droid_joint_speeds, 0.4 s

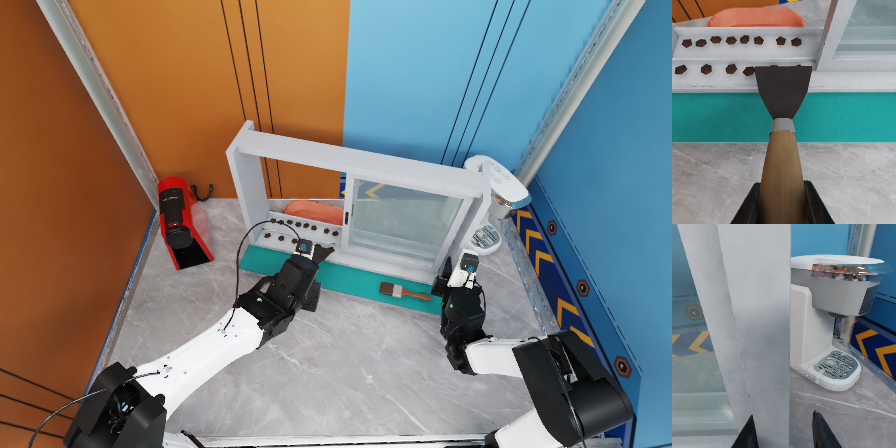R joints 16 94 25 63 33 4, 405 -282 162, 95 -28 -9, -29 -96 0, 33. L joints -37 86 59 -17 -16 -15, 360 92 159, 70 -19 -69, -27 -96 -1, 27. Camera -54 52 901, 62 -4 -78, -3 -100 3

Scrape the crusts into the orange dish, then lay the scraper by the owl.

[0.00, -0.01, 0.00, -0.01, -0.03, 0.00, 1.00, 0.00, 0.00, 0.00, 0.00, 0.00, 0.01, 1.00]
